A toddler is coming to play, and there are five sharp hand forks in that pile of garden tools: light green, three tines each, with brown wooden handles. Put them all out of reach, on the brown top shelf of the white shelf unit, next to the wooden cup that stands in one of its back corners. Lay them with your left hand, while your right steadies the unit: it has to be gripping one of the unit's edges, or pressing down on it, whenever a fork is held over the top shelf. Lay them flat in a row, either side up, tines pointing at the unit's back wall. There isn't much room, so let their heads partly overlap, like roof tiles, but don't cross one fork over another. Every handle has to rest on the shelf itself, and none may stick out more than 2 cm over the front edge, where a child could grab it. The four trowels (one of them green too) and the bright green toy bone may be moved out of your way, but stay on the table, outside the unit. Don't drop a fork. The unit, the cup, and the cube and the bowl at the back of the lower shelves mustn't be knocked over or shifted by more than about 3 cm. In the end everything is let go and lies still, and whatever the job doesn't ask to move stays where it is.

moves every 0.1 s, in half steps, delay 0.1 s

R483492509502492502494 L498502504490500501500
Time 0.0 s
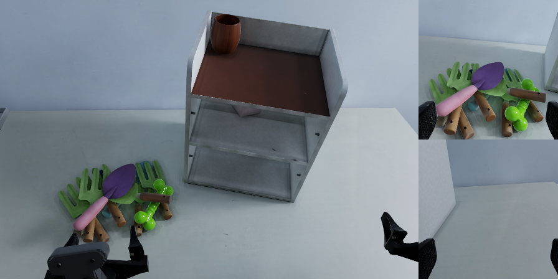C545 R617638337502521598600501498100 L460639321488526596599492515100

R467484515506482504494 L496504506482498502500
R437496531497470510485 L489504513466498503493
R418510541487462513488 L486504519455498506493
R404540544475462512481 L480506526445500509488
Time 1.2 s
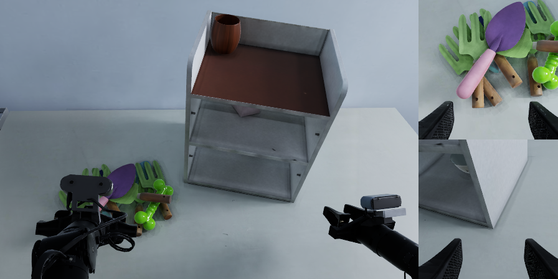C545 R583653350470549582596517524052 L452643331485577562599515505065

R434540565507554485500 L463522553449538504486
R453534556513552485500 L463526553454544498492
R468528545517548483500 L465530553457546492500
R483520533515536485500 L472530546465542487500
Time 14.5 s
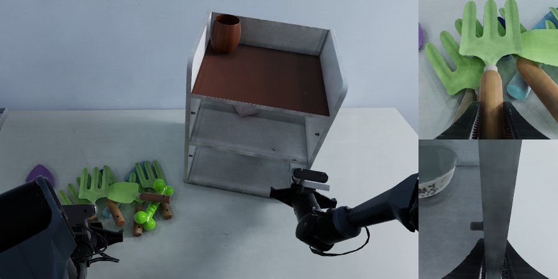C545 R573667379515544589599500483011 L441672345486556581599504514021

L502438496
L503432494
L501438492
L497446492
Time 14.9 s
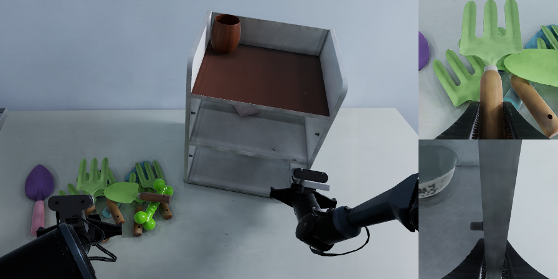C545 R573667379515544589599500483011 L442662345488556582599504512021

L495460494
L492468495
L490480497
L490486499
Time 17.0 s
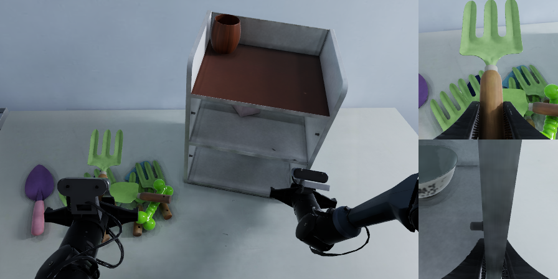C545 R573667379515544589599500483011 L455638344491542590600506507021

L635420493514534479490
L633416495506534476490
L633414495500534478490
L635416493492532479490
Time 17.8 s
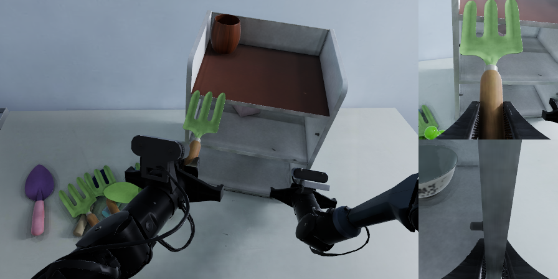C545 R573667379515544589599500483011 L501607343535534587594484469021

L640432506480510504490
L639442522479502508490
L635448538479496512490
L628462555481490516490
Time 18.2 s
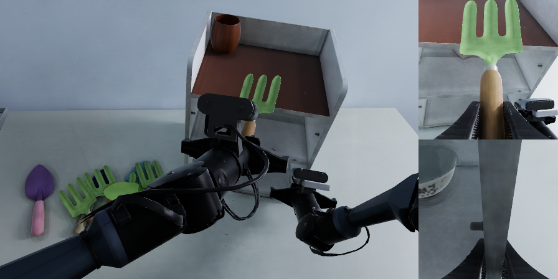C545 R573667379515544589599500483011 L525594346538544582592482467021

L619470564484488519490
L604484573486488519490
L590494576488490519490
L574502573493496515490
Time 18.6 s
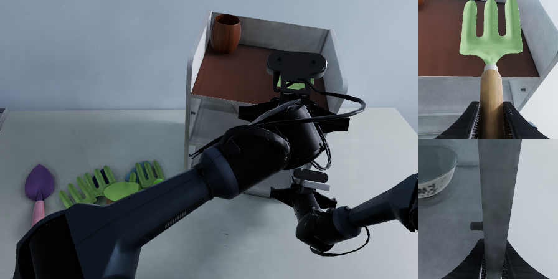C545 R573667379515544589599500483011 L544587358528552580596486475021

L558508569495498512490
L539510556497500508490
L529510541
L518510520
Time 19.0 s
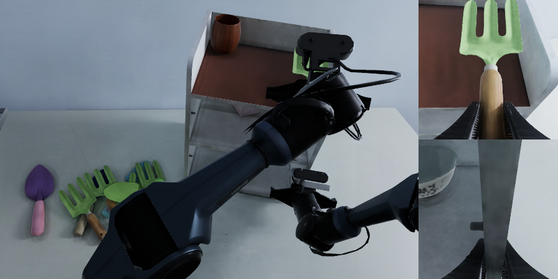C545 R573667379515544589599500483011 L554586369524555580597490478021

L511510509
L506510503
L504508502
L506510501
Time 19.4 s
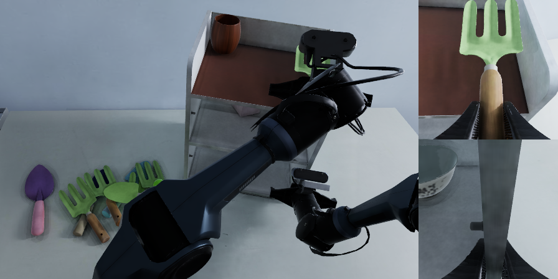C545 R573667379515544589599500483011 L555586371524556579597490478021

L506510501
L504508500
L504506500
hold
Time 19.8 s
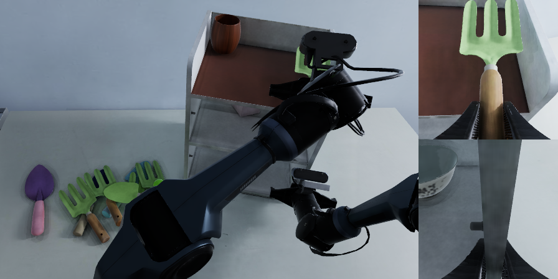C545 R573667379515544589599500483011 L555587371524556579597491477021

hold
hold
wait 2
L508504519
L515510537
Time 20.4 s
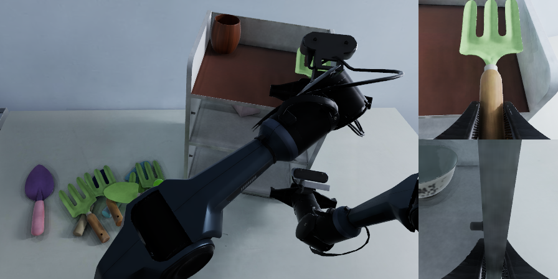C545 R573667379515544589599500483011 L556588371524556579597491477021

L518520552
L519528558498500500490
L516534548496498500490
L511536539496498502490
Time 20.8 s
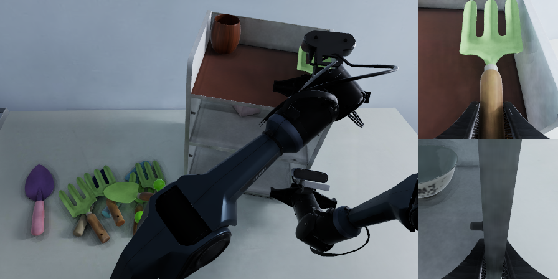C545 R573667379515544589599500483011 L559591379524557579597491477021

L506534527
L502528520
L503520514
L503514510
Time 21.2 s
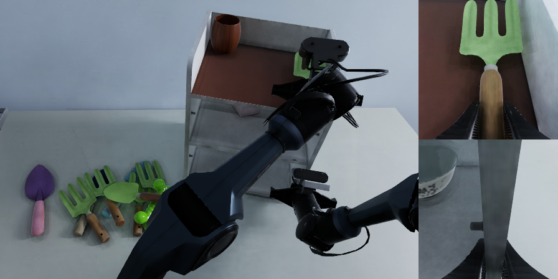C545 R573667379515544589599500483011 L560597384522559578597492478021

L503506506
L502500504
L500498502500500498514
L498498502500498498508
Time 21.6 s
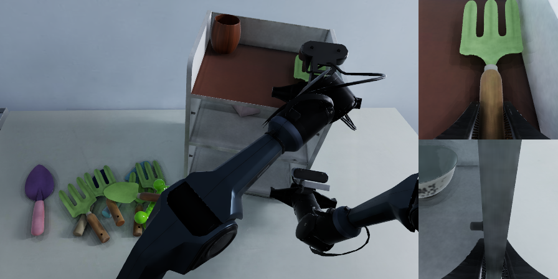C545 R573667379515544589599500483011 L561599384523559578597492477022

L498498502500498498505
hold
hold
hold
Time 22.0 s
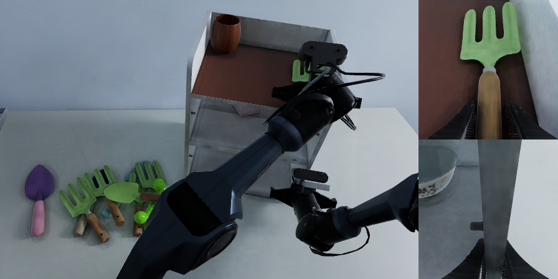C545 R573667379515544589599500483011 L561599385523559578597492478029

hold
hold
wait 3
L499488492
L495478484
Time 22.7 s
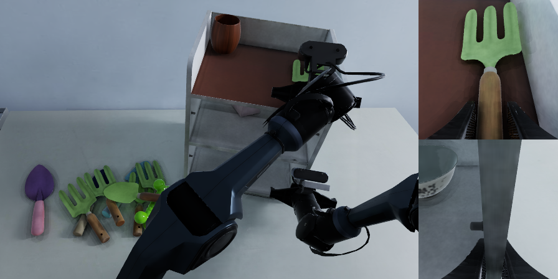C545 R573667379515544589599500483011 L561599385523559578597491478029

L493468463
L488460447500500500500
L487462417499492492505
L483470396495484484505
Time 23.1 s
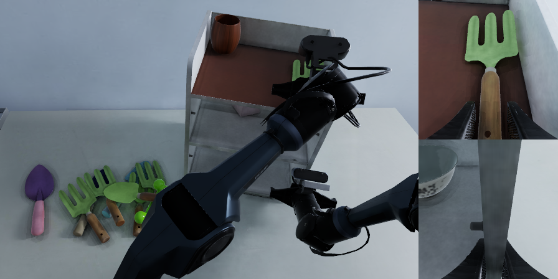C545 R573667379515544589599500483011 L559593380523558578597489479030

L462492382490476477512
L442506379486472473510
L405534412478464474508
L380554444474458478500
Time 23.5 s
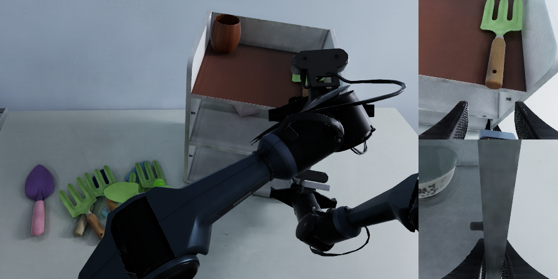C545 R573667379515544589599500483011 L552591361521559578597475493043

L365572478469452481500
L357582500467448485500
L357588510463446487500
L357590510463446487500
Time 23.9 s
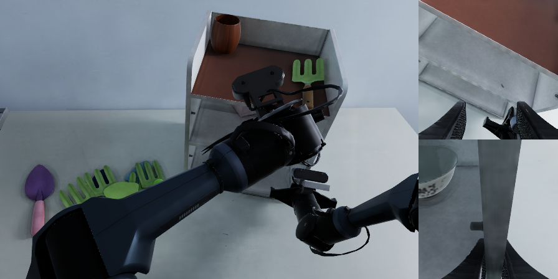C545 R573667379515544589599500483011 L530601358508569572591465523046

L359592508463446489500
L361592508463446489500
L369596507463446491500
L375600503461446491500
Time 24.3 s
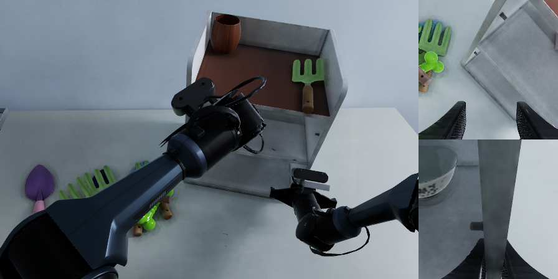C545 R573667379515544589599500483011 L506614361493581558576467556046

L387610502458446492500
L396620501457448492500
L410628498454450494500
L420630495454450494500
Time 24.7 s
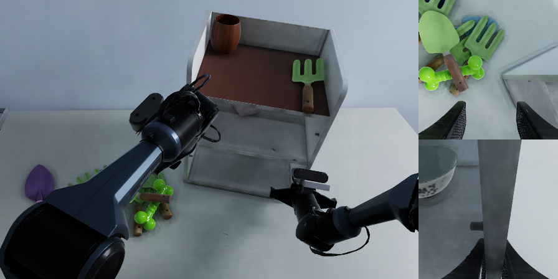C545 R573667379515544589599500483011 L487630364483591537552476582046

L440618493462456493500
L453608490468462493500
L469586489476472494500
L479566492483480492500
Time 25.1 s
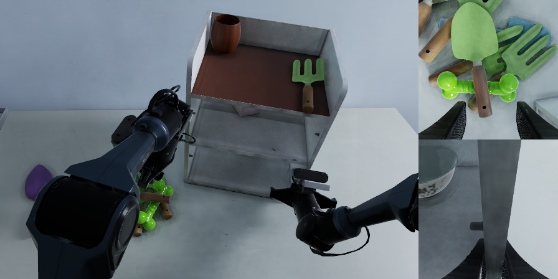C545 R573667379515544589599500484011 L476647364480597515529491595046

L491542493488490495500
L499526492492496497500
L503518490494498499500
L503514490494498499500
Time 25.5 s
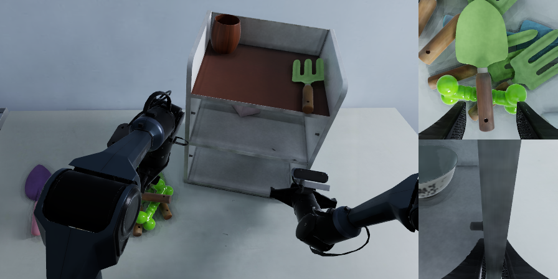C545 R573667379515544589599500484011 L474652365481598510523494597046

L501514488494500499500
L501514488494500499500
L503512490494500499500
L503508494
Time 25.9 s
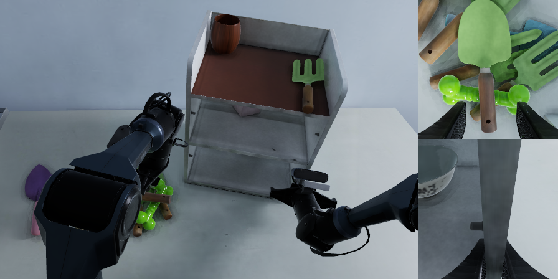C545 R573667379515544589599500484011 L474653364481598509522495597046

L502504496
L500502498
hold
hold
L496520500498500502489
